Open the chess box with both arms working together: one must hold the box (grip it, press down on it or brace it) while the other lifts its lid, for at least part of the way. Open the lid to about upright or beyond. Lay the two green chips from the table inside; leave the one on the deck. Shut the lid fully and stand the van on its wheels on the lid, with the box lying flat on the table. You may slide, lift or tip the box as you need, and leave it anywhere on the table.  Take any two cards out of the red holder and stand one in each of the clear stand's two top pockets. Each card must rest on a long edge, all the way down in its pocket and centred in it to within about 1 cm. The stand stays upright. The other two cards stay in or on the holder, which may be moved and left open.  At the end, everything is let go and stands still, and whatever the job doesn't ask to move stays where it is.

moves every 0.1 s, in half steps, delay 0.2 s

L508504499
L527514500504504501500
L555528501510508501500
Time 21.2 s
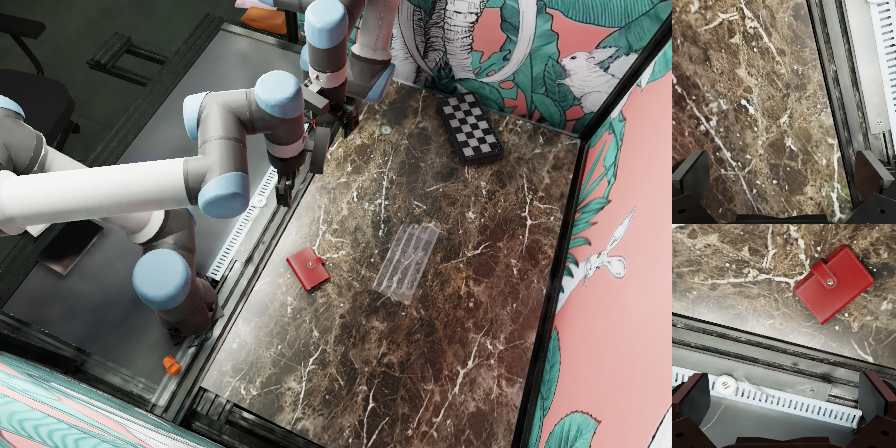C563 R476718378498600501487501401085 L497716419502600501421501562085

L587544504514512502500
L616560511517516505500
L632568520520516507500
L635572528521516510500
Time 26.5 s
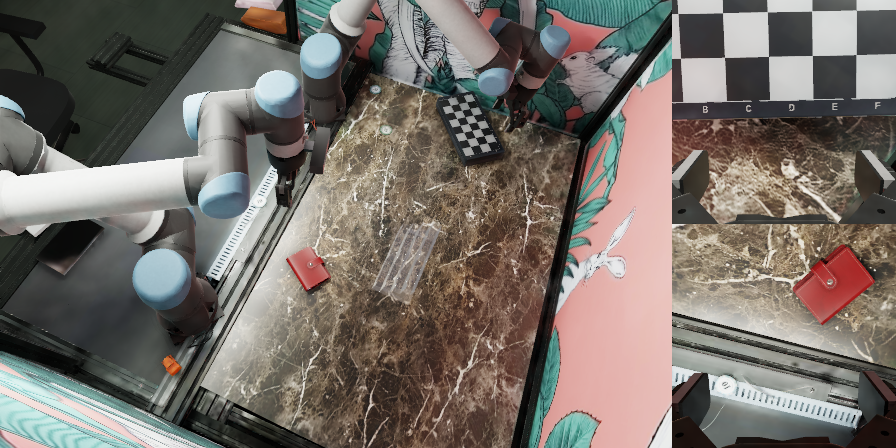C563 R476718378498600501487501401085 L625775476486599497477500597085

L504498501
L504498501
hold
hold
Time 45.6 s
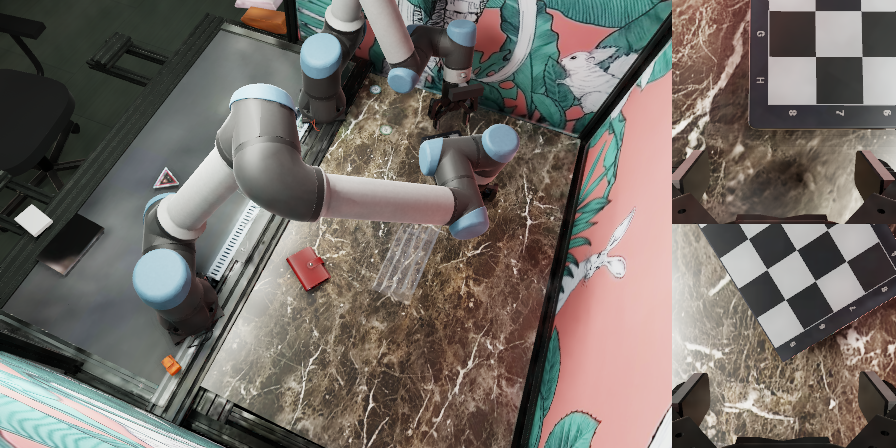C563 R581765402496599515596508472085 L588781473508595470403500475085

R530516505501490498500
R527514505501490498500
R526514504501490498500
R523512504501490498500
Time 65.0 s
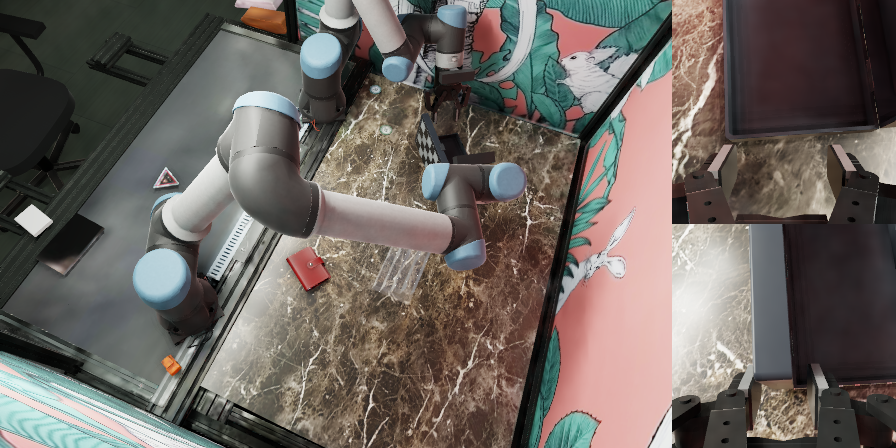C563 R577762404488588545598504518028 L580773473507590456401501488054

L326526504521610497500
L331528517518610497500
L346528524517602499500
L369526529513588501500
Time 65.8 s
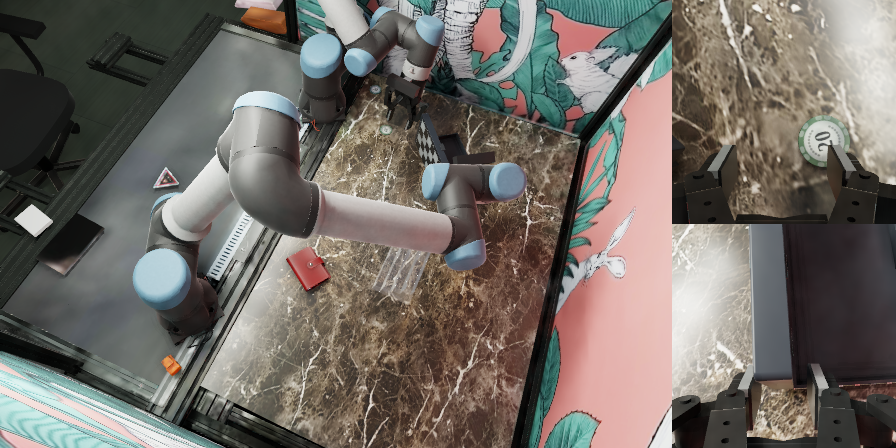C563 R577762404488588545598504518028 L546777474482595475421501561054

L488506505502508501500
L492504503
L493504502
L495504503
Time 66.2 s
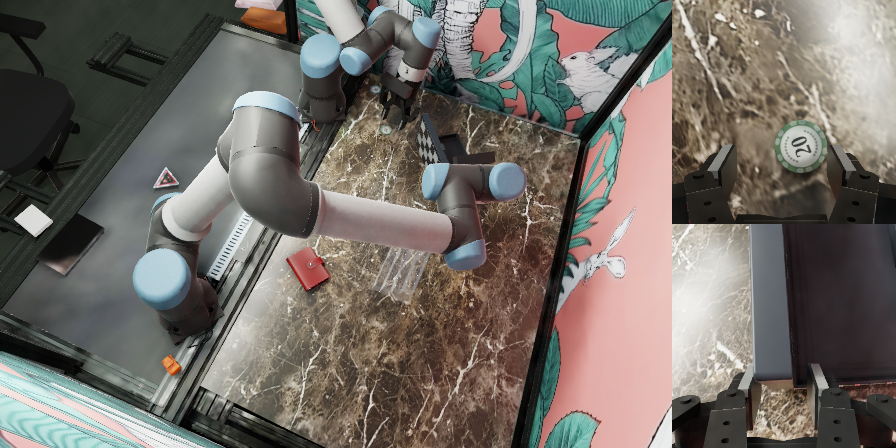C563 R577762404488588545598504518028 L543778475480595477426500567054

L496502502
hold
hold
hold
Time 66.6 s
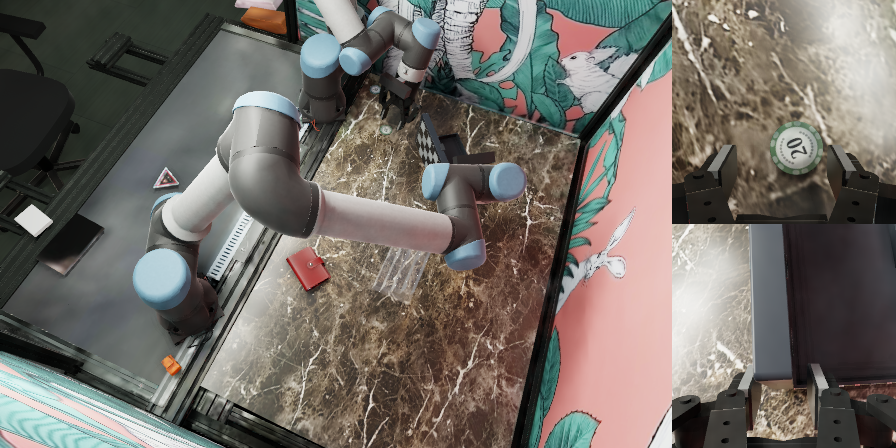C563 R577762404488588545598504518028 L542779475479595478427500568054

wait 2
L498506499
L496510499
L491514498
L490518499
L490518499
L492514501
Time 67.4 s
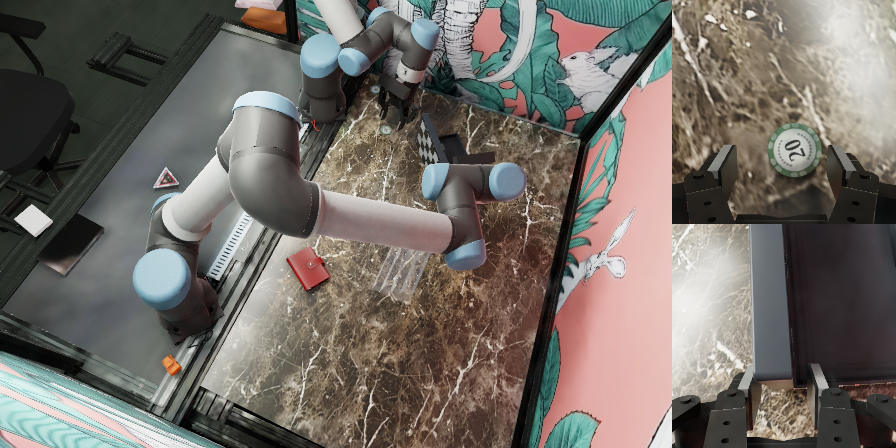C563 R577762404488588545598504518028 L542779475479595478427500568054

L492514501500500500493
L493512499500500500493
L493512499500500500493
L493512499
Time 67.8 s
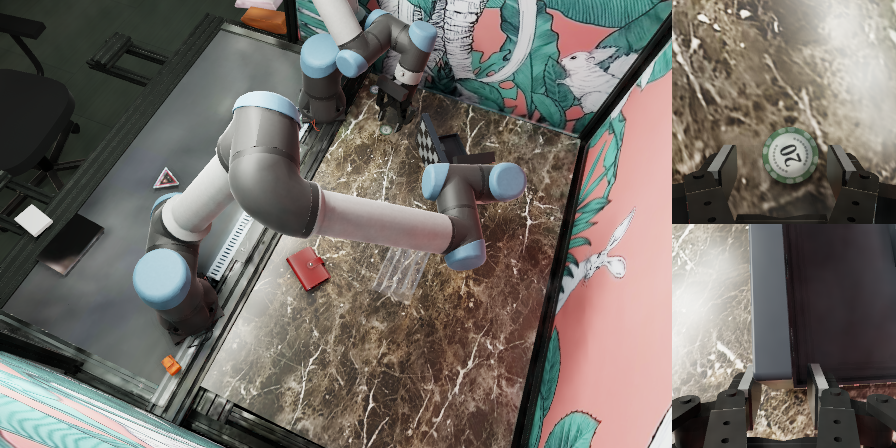C563 R577762404488588545598504518028 L541781475479595478427500568054

L493512499
L493510499
L493510499
L494510500
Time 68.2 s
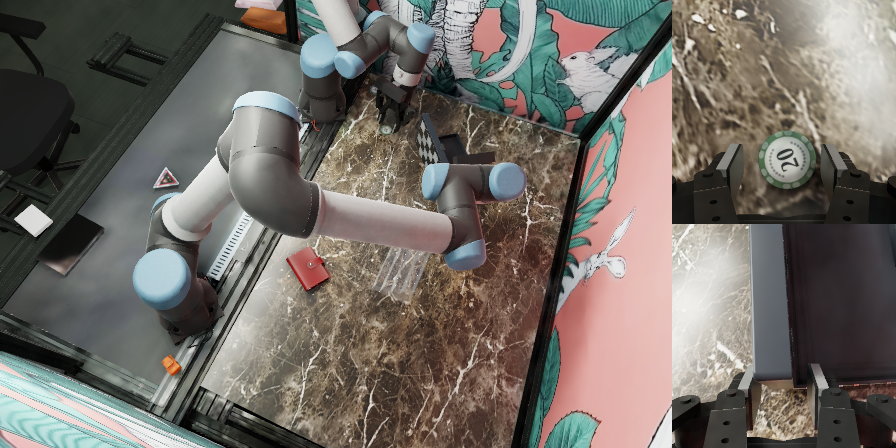C563 R577762404488588545598504518028 L540782475479595477427500568046

L496508499
L496508499
L496508499
L496508499
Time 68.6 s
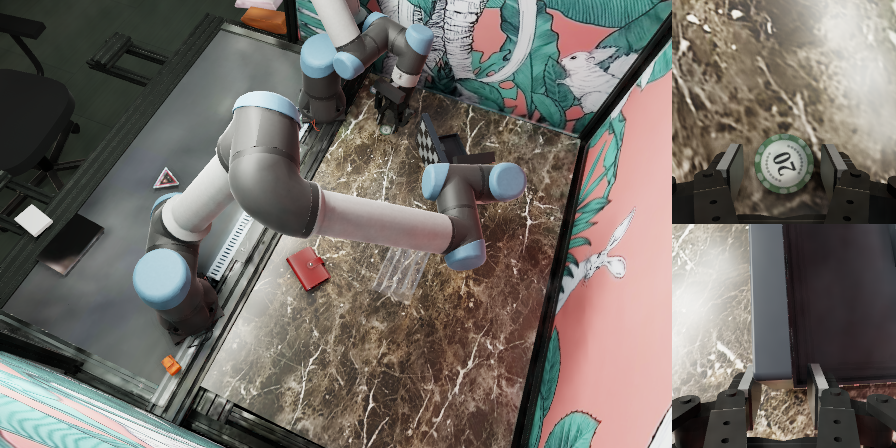C563 R577762404488588545598504518028 L539783475479595477427500568046

L497510500
L498508499
L500508500
L500508500
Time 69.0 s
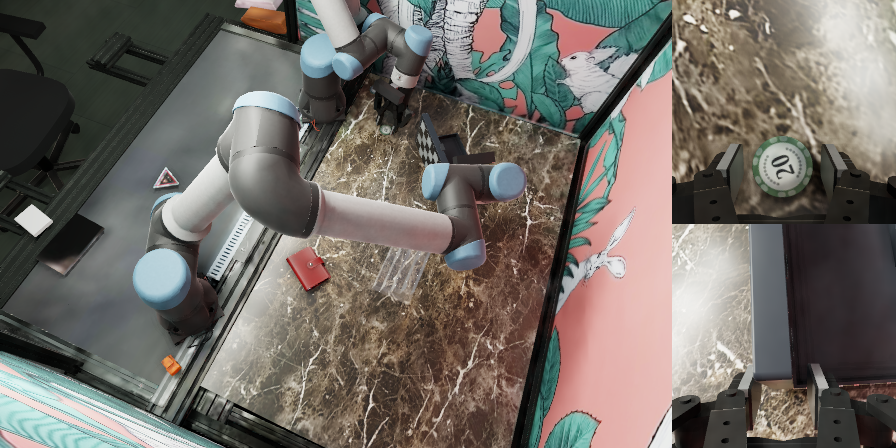C563 R577762404488588545598504518028 L539784475479595477427500568046

L500508500
L500508500
L500506500
hold
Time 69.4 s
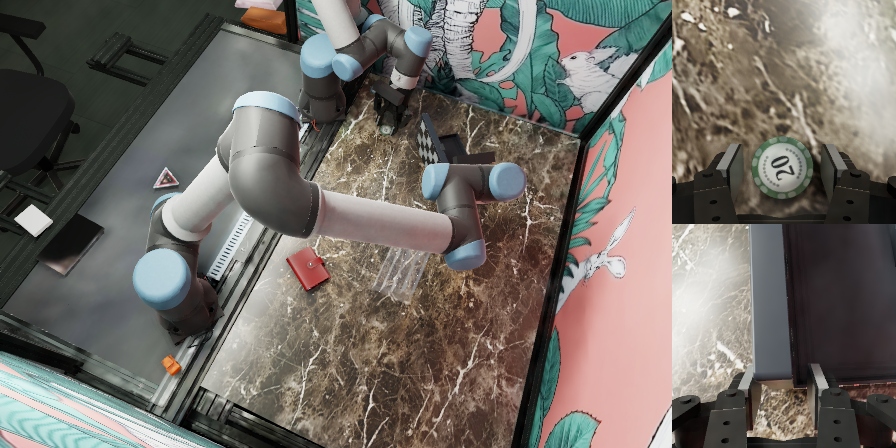C563 R577762404488588545598504518028 L539785475479595478427500568046

hold
hold
hold
hold
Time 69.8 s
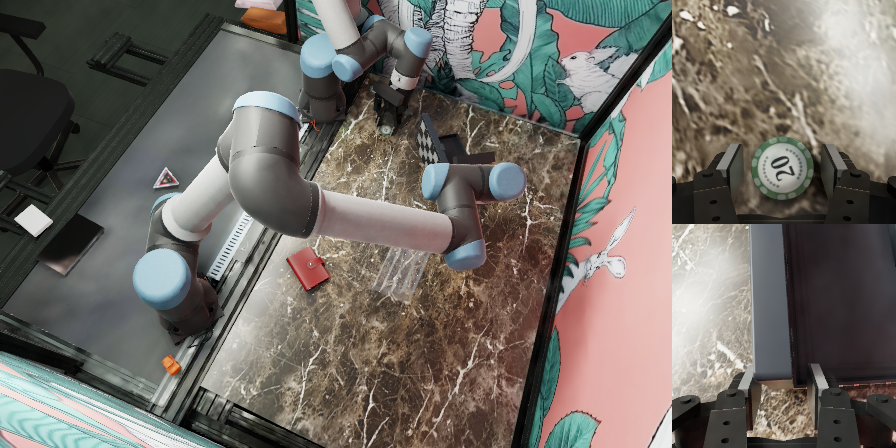C563 R577762404488588545598504518028 L539785475479595478427500568046

hold
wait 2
L500498500500500500491
L500498500500500500491
L500500500500500500491
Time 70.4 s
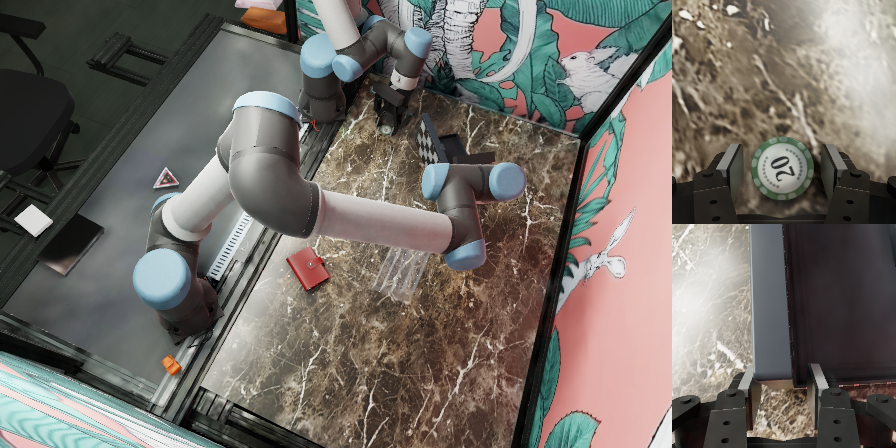C563 R577762404488588545598504518028 L539786475479595478427500568046

hold
hold
hold
hold
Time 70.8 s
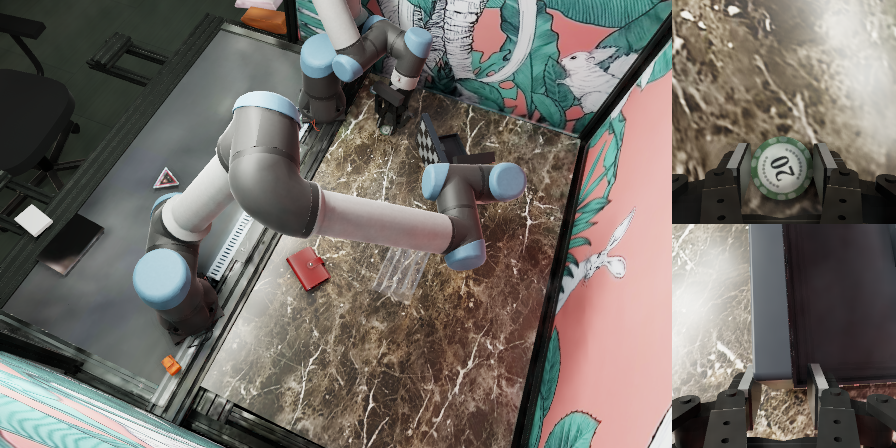C563 R577762404488588545598504518028 L539786475479595477427500568037

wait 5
L499496502500500500488
L499494502500500500488
L504484501500500500488
L511474502
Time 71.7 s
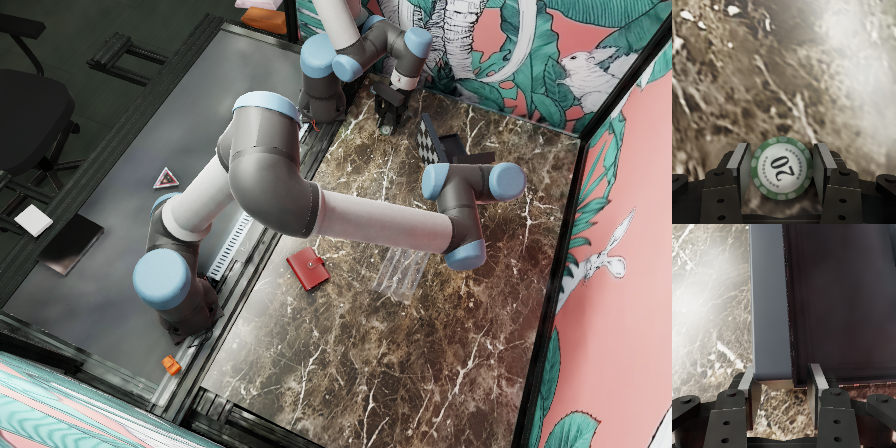C563 R577762404488588545598504518028 L539786475479595478427500568037

L520464502498500499489
L526458501498500499489
L528454501498500499489
L528452501
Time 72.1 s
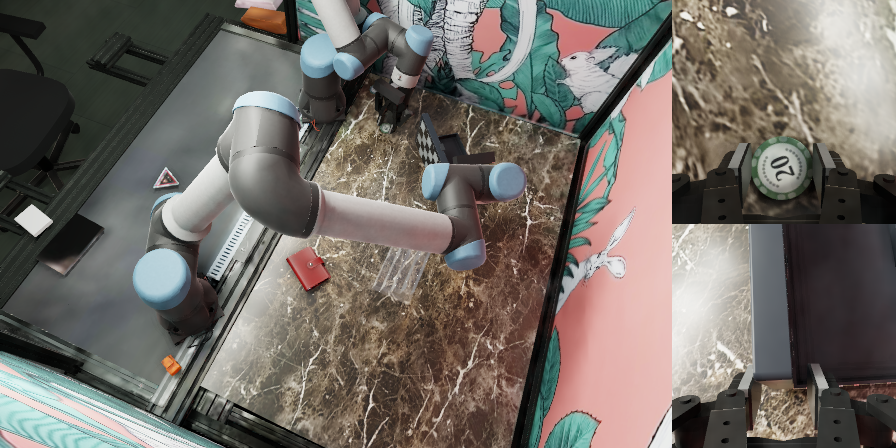C563 R577762404488588545598504518028 L539784476478595478427499568036

L530450502
L530450502
L526460501
L520470499
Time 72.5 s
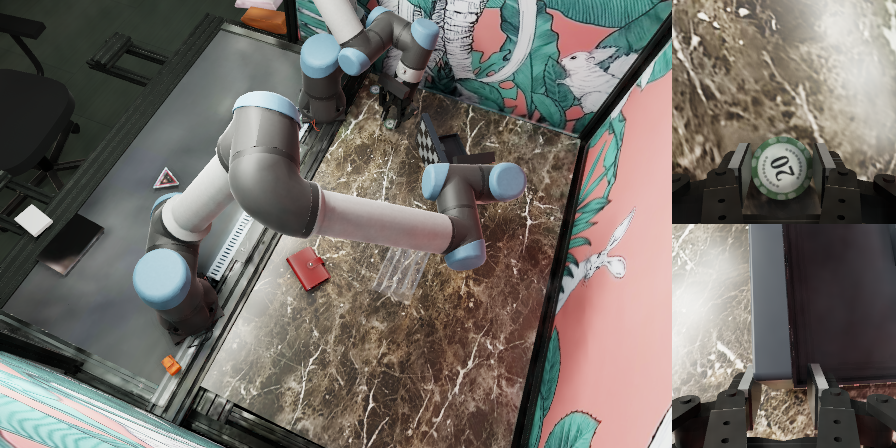C563 R577762404488588545598504518028 L542779476478595478427499568036

L514480499
L511486496
L508490497
L508492497
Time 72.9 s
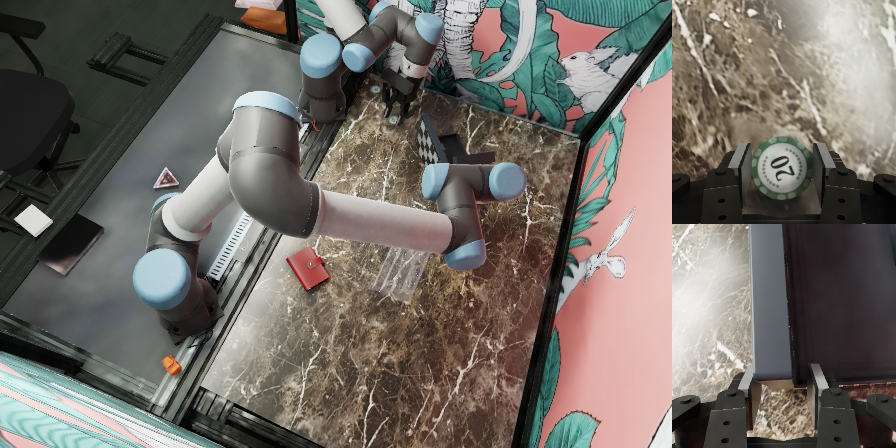C563 R577762404488588545598504518028 L543776477478595478427499568036

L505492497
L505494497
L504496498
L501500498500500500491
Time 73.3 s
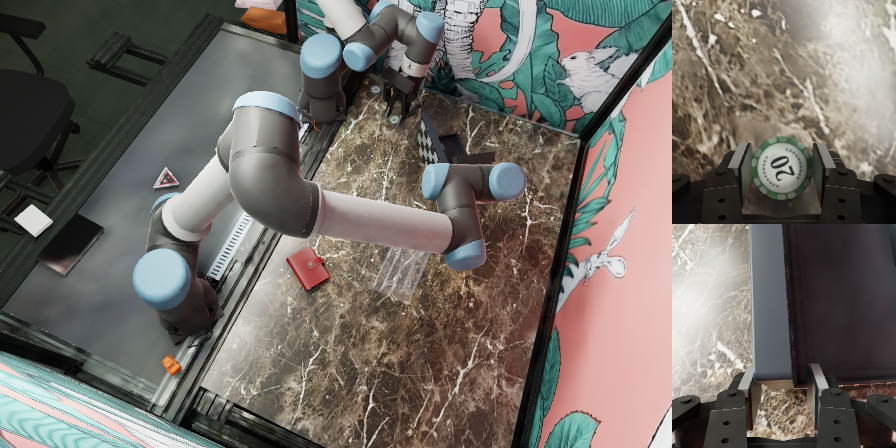C563 R577762404488588545598504518028 L544775477479595478427499568035

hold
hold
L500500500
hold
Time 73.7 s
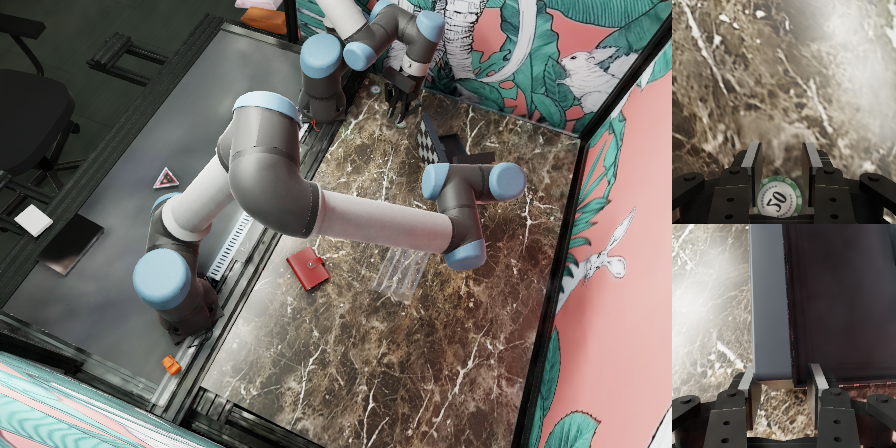C563 R577762404488588545598504518028 L545774476479595477427500568025

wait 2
L508506507505500494508
L514512512511500491508
L521516516515500486508
L522518517515500486508
L521518518515500486511
L520518517515500486509
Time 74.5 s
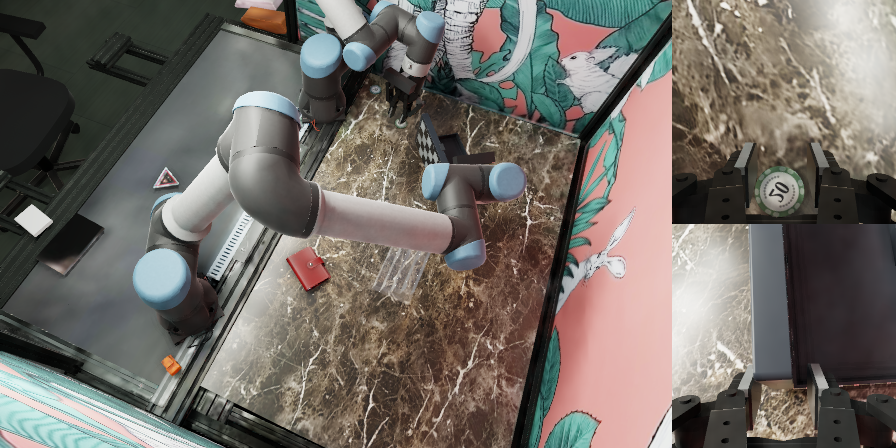C563 R577762404488588545598504518028 L546775477482596481427500568032

L518516516513500488509
L515516516513500488509
L514516515512500489500
L512514513511500491500
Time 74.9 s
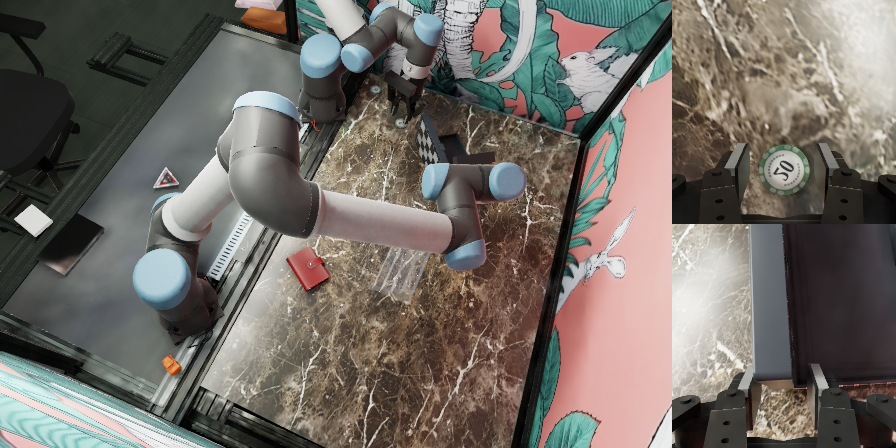C563 R577762404488588545598504518028 L549776479488598486426500568040

L509512511509500492500
L509512511508500494508
L508512509508500494508
L506512508508500494508
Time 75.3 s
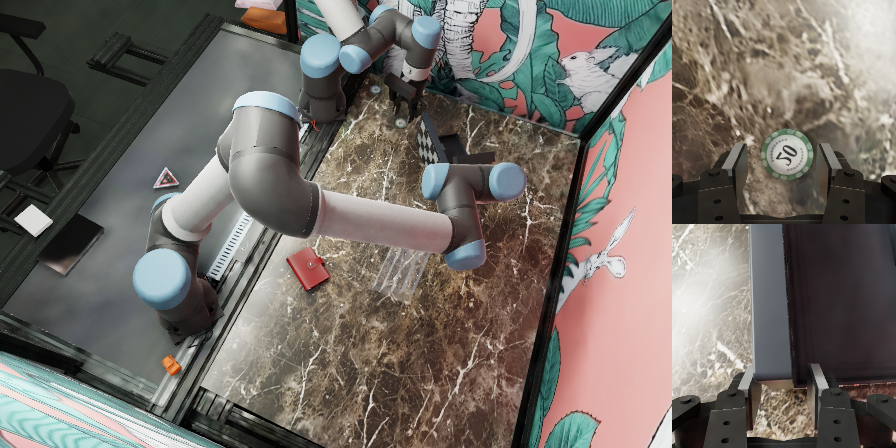C563 R577762404488588545598504518028 L551777481492599491426501568041

L506512508507500495508
L505510507507500495500
L503510508505500497500
L502508507505500497500
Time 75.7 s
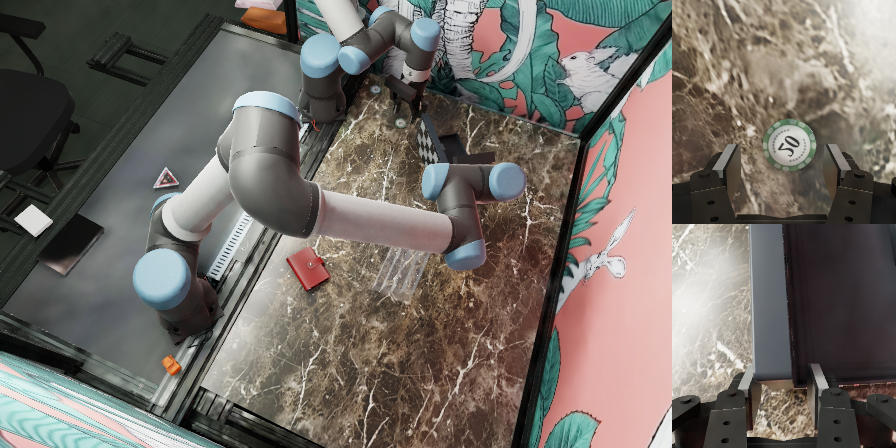C563 R577762404488588545598504518028 L553778482495600494426501567049

L502508507505500497500
L502508507505500497500
L503508505505502497500
L503510505505502497500
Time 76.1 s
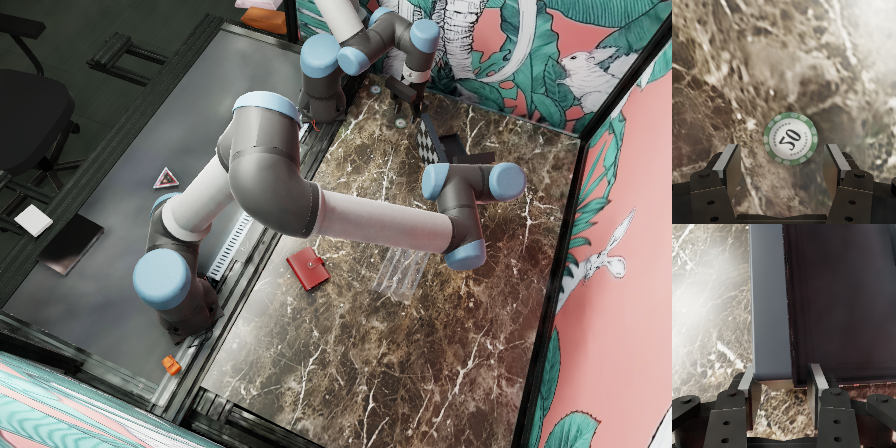C563 R577762404488588545598504518028 L554779482497600496426500567049

L503510505
L502510507504500495500
L502508507
L502508507504500495500
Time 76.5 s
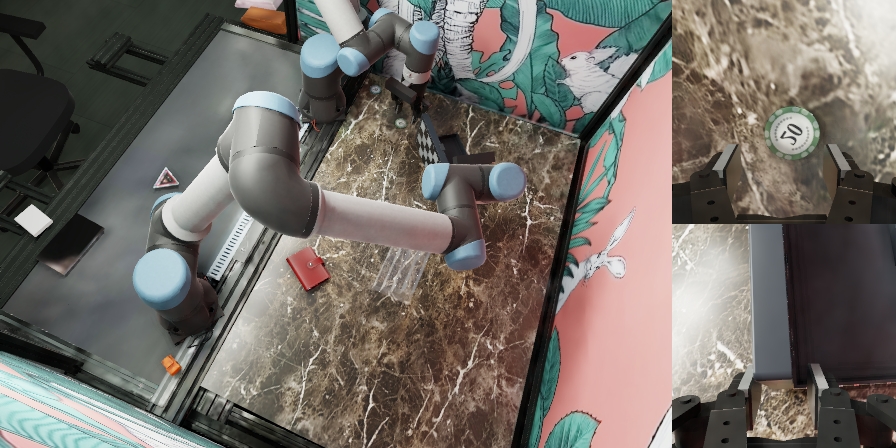C563 R577762404488588545598504518028 L554779483498600498426500568049

L500508506
L500506503
L499506502
L497504503
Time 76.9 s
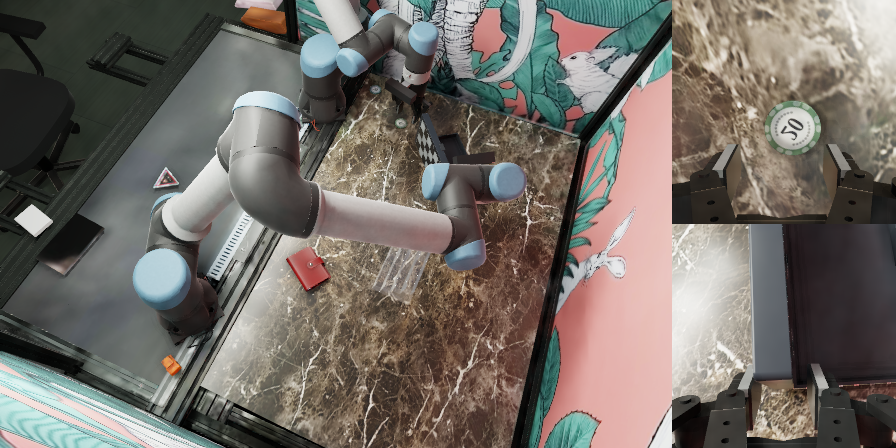C563 R577762404488588545598504518028 L555780483500600499426501567049

L496504502
L496504502
L497504500
hold
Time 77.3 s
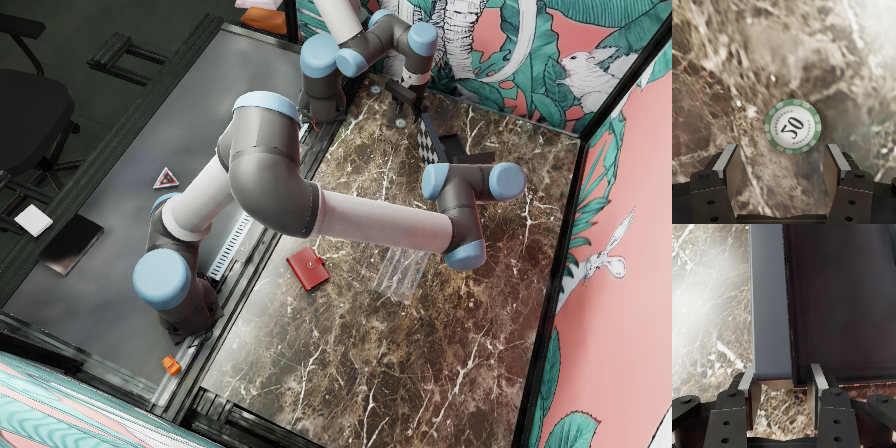C563 R577762404488588545598504518028 L555780484500600500426501568049

hold
hold
hold
hold
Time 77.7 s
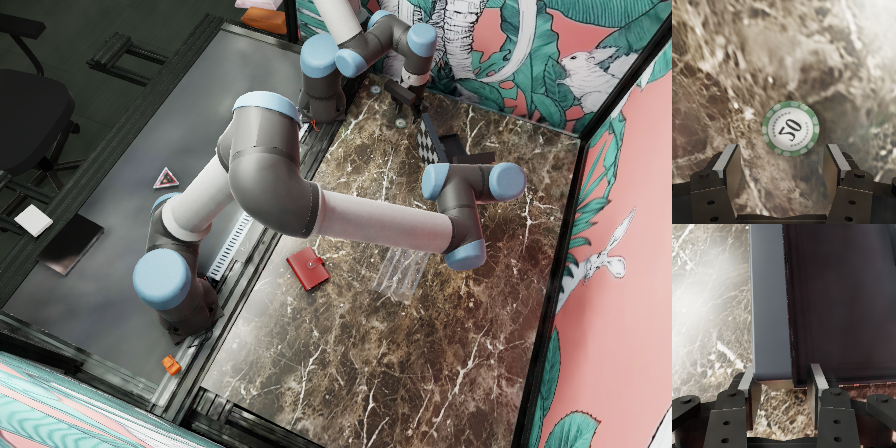C563 R577762404488588545598504518028 L555781484500600500426500568049

L498502499
L494506498
L493510496
L491512498
L491512498
L493512496
L493512496
L493510496
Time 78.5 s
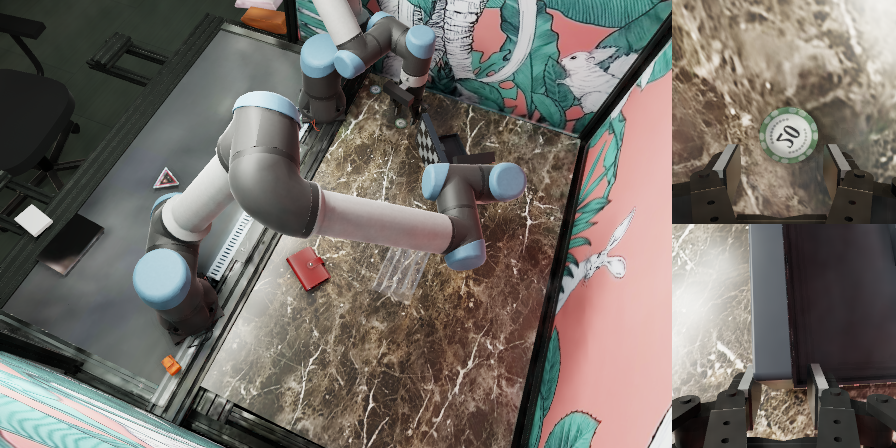C563 R577762404488588545598504518028 L554782483500600500426500568049

L493510496
L494508498
L494508498
L494508498
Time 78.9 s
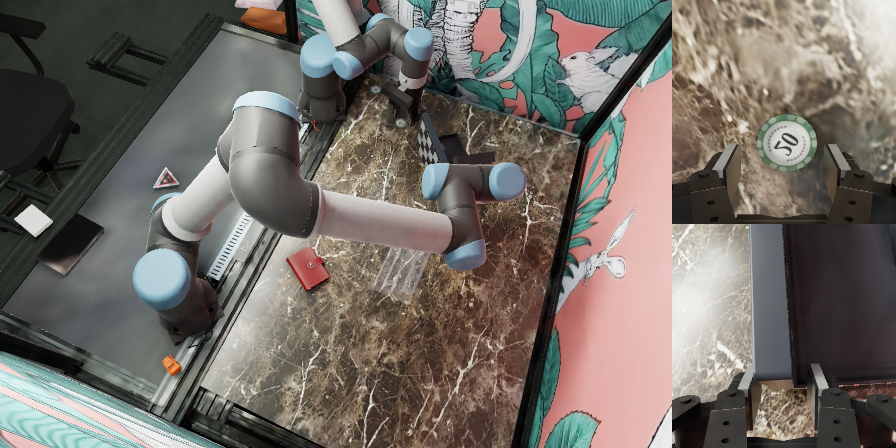C563 R577762404488588545598504518028 L553783483500600500426500568049

L494508498
L494506498
L496506499
L496508499
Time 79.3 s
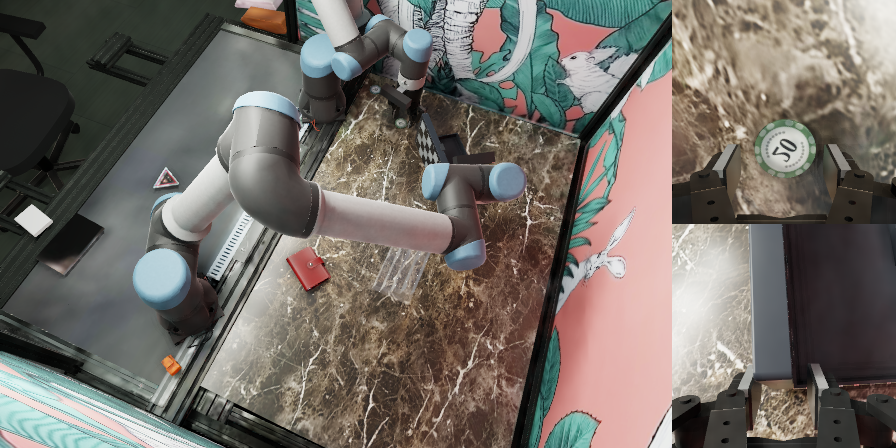C563 R577762404488588545598504518028 L552784483500600500426500568049

L497508500
L498508499
L498508499
L498506499
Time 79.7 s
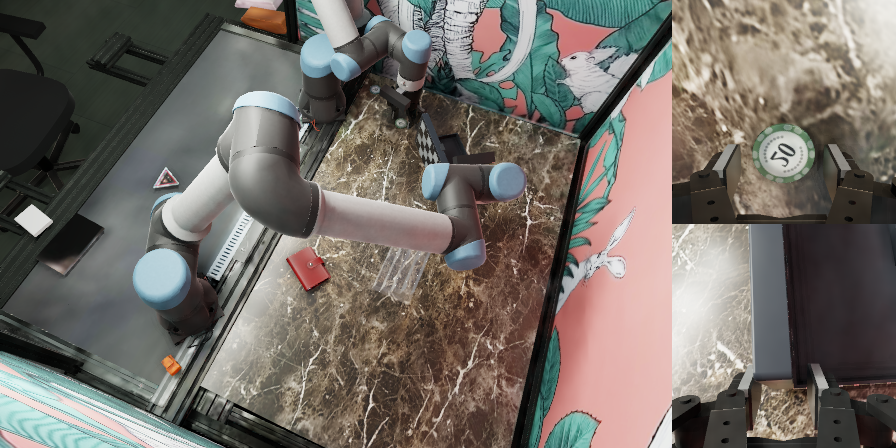C563 R577762404488588545598504518028 L552785482500600500426500568049

L498506499
hold
hold
hold
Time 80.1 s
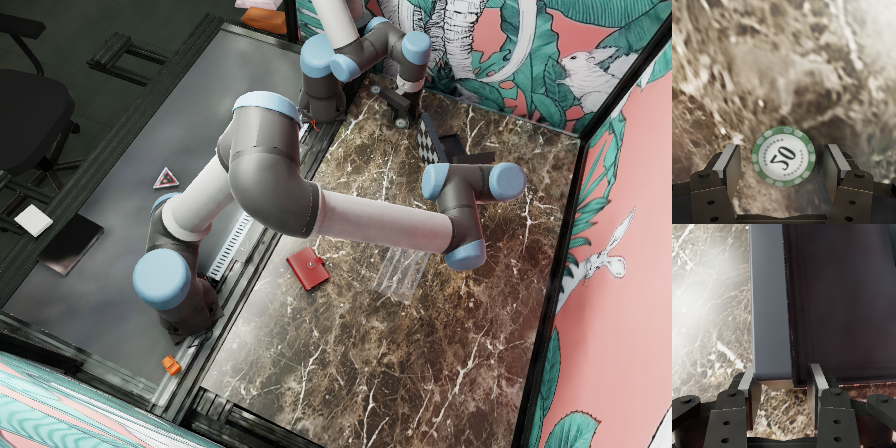C563 R577762404488588545598504518028 L552786482500600500426500568049

hold
hold
L500500500502500501488
L500500500502500501488
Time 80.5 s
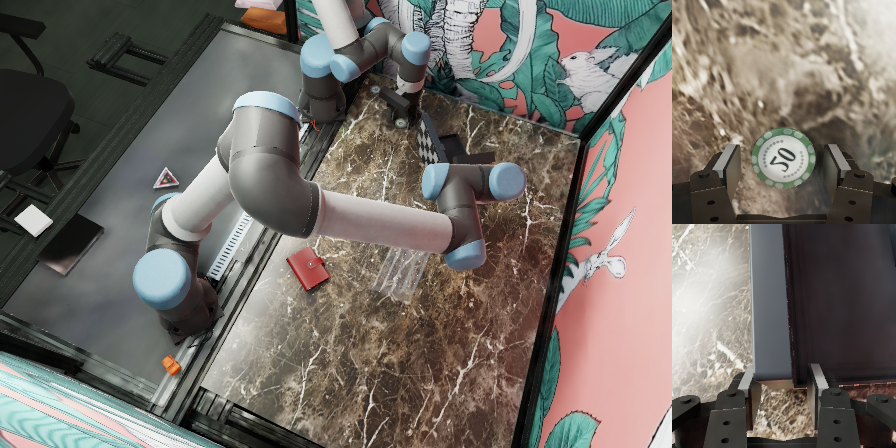C563 R577762404488588545598504518028 L552786482500600500426500568049

L500498500502500501488
hold
hold
L501494498
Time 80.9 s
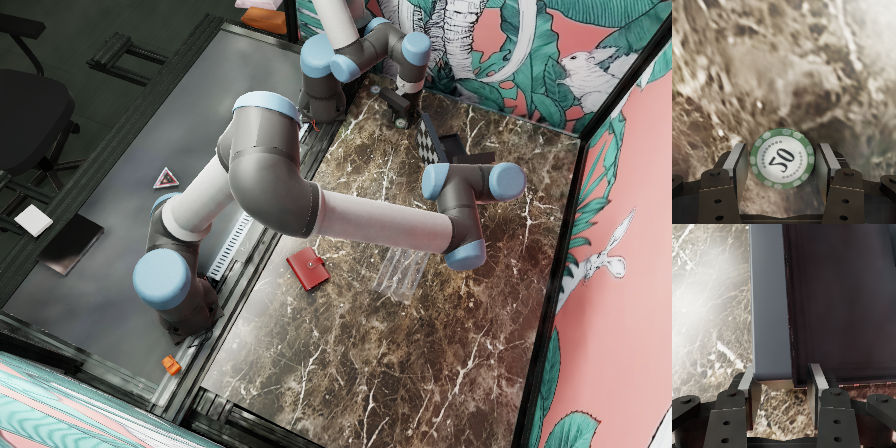C563 R577762404488588545598504518028 L552786482500600500426500568039

L503494497
L503494497
L504494498
L504496498
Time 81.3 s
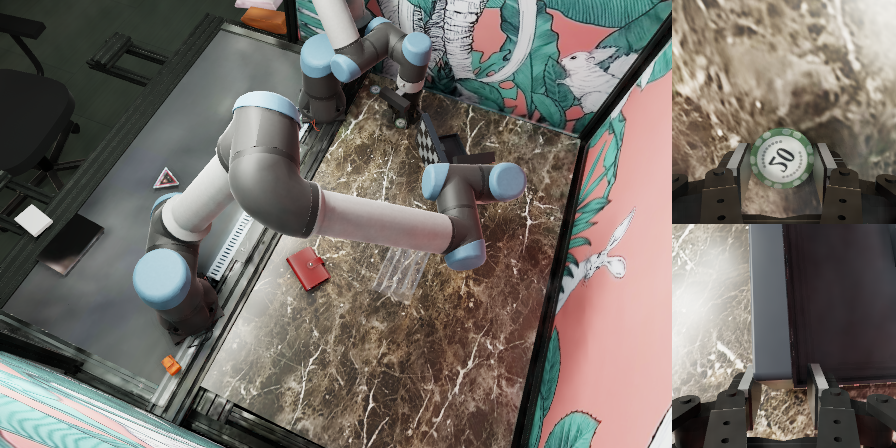C563 R577762404488588545598504518028 L552786483499600501426499568037

L504496498
L504496498
L504496498
hold
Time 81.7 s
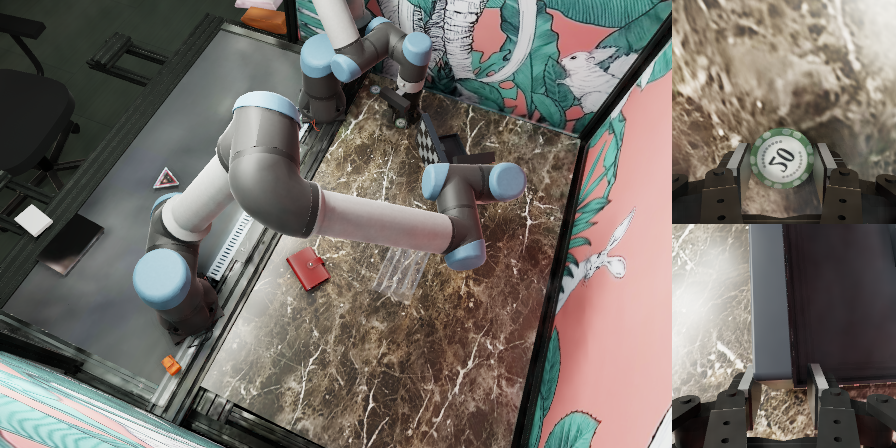C563 R577762404488588545598504518028 L552786482499600501426499568037

hold
hold
hold
hold
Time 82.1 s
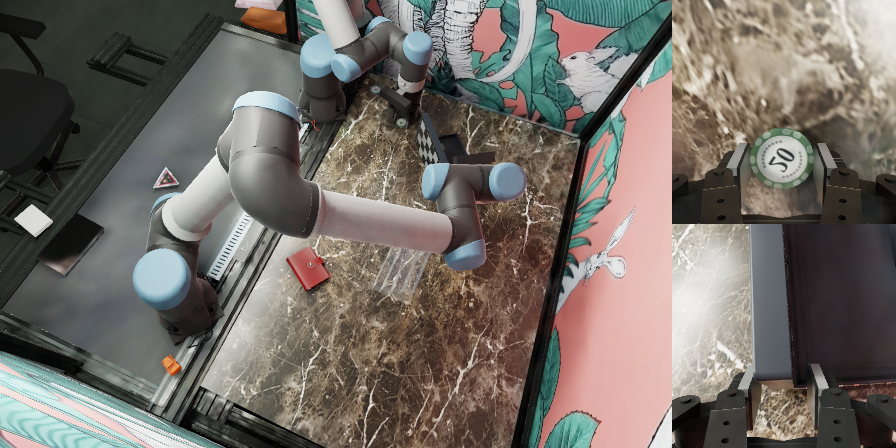C563 R577762404488588545598504518028 L552785482500600500426500568037

L497500500500500500488
L497500500500500500488
L505490504500500500488
L512482508
L518474510500500500489
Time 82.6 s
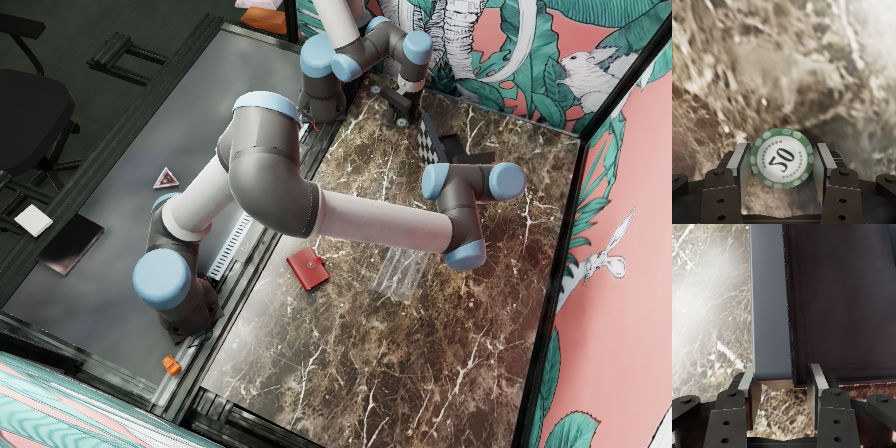C563 R577762404488588545598504518028 L552785482500600500426500568037

L525466511500500500489
L523468510498500499489
L525468511
L525466511
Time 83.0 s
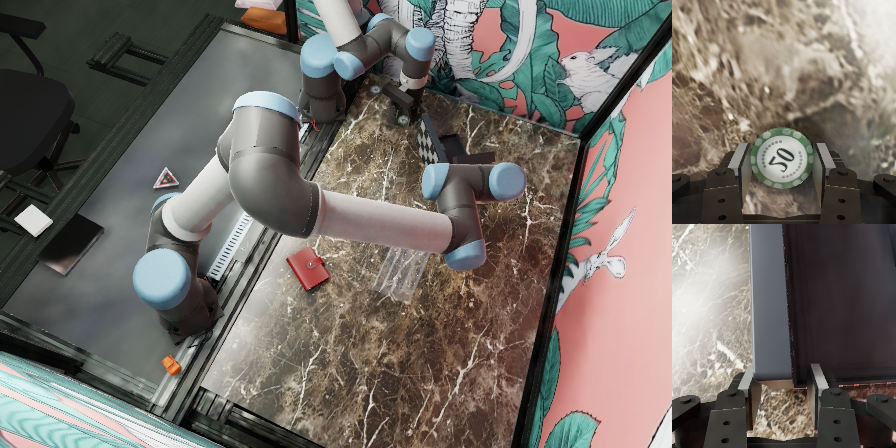C563 R577762404488588545598504518028 L554783483500600500426500568036

L526464512
L528462514
L525466511
L517476507
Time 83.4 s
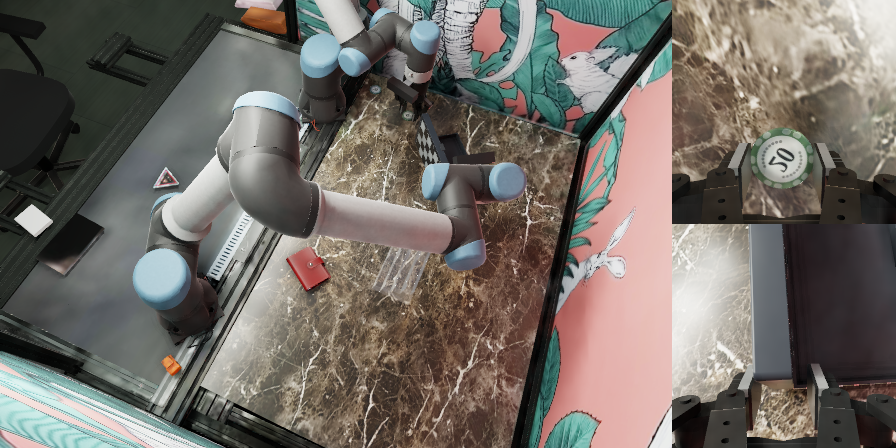C563 R577762404488588545598504518028 L557779485500600500426500568036

L512484505
L506492502
L504496501
hold
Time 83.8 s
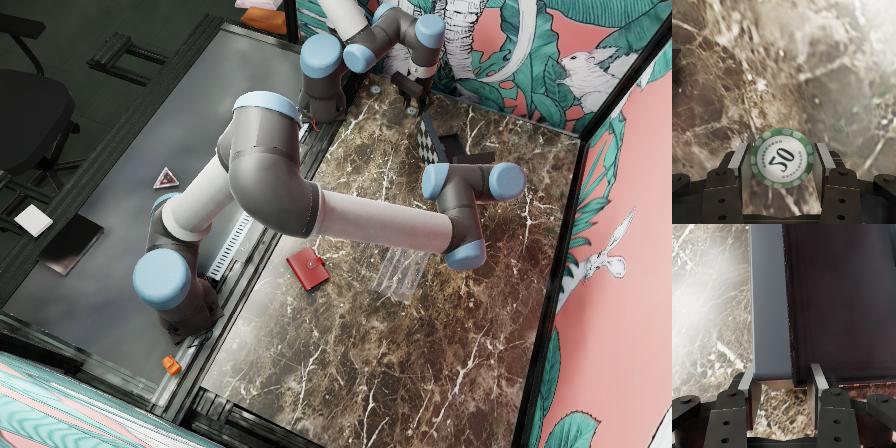C563 R577762404488588545598504518028 L559775486500600500426500568036

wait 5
L501500498501498498490
L508498494501490498490
L519496485500476500490
L532492475500462500490
L546490466500448500490
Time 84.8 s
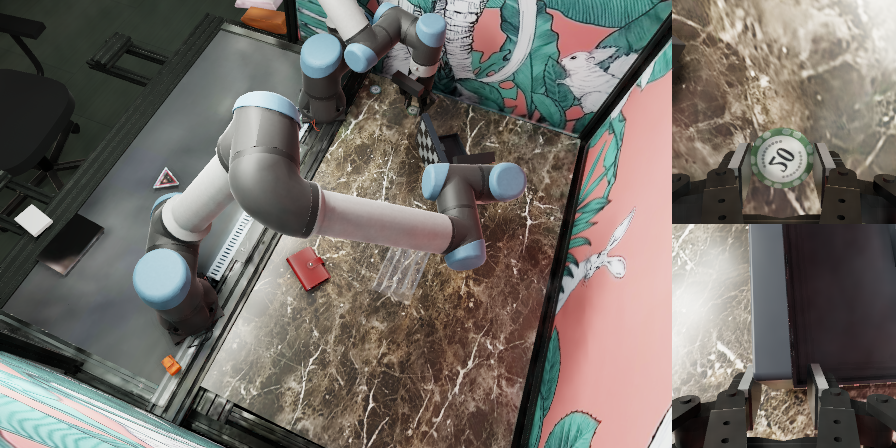C563 R577762404488588545598504518028 L560775486500600500425501566036

L558490458500434500490
L569490452500424500490
L576492447500416500490
L580496445500412500490
